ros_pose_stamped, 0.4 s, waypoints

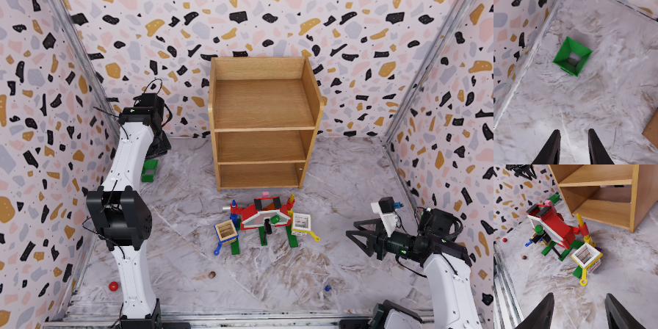R 221 -244 189, 55 73 -40, 65 -68 -34, 50. L 475 351 211, 33 28 -90, 52 -85 -7, 26. Camera -127 69 883, 64 -3 -77, -2 -100 2
right_pose: {position: {x: 0.2208, y: -0.2443, z: 0.1889}, orientation: {x: -0.806, y: -0.227, z: -0.435, w: 0.332}}
right_gripper: {position: 0.0496}
left_pose: {position: {x: 0.4755, y: 0.3514, z: 0.2106}, orientation: {x: -0.941, y: -0.255, z: -0.201, w: 0.093}}
left_gripper: {position: 0.0257}

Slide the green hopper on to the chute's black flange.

right_pose: {position: {x: 0.2206, y: -0.2443, z: 0.1888}, orientation: {x: -0.806, y: -0.227, z: -0.435, w: 0.331}}
right_gripper: {position: 0.0504}
left_pose: {position: {x: 0.5413, y: 0.3690, z: 0.1296}, orientation: {x: -0.956, y: -0.004, z: -0.167, w: 0.242}}
left_gripper: {position: 0.0251}
